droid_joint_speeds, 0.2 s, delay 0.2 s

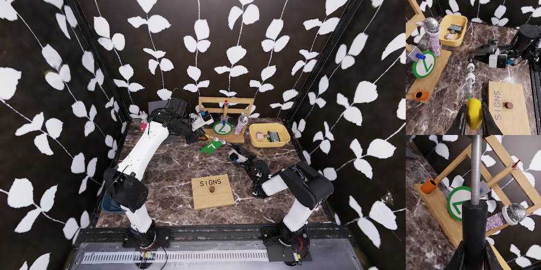R joints 28 101 23 78 7 -50, 383 -131 153, 94 34 0, 21 -60 77, 22. L joints -21 98 106 -63 40 42, 342 51 299, 15 -76 -64, -98 -22 2, 19. Camera -131 74 873, 64 -2 -77, -1 -100 1

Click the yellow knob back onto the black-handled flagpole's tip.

[0.00, 0.00, 0.00, 0.00, 0.00, 0.00, 0.90, 0.00, 0.02, 0.03, -0.02, 0.00, -0.01, 0.92]
